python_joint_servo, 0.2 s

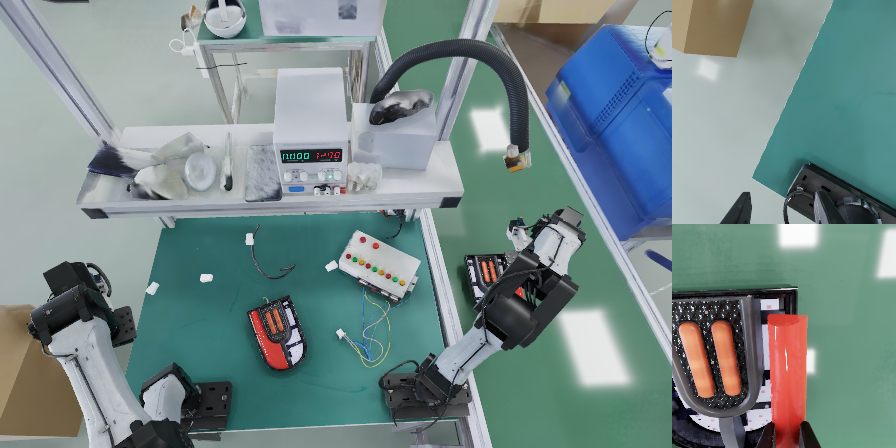R joints -46 104 78 -56 0 -44, 252 -543 92, 9 -10 -99, -4 -99 10, 16. L joints 35 52 56 -81 -13 14, 102 398 182, 5 31 -95, 40 -88 -27, 39. Camera -111 -50 945, 53 -3 -85, -5 -100 1
right.servo_j([-0.808, 1.819, 1.363, -0.980, 0.004, -0.776])
right.gripper.move(0.016)
left.servo_j([0.613, 0.907, 0.976, -1.415, -0.225, 0.237])
left.gripper.move(0.039)

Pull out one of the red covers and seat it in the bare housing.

right.servo_j([-0.809, 1.843, 1.347, -0.965, -0.009, -0.759])
right.gripper.move(0.000)
left.servo_j([0.617, 0.901, 0.974, -1.391, -0.211, 0.248])
left.gripper.move(0.040)
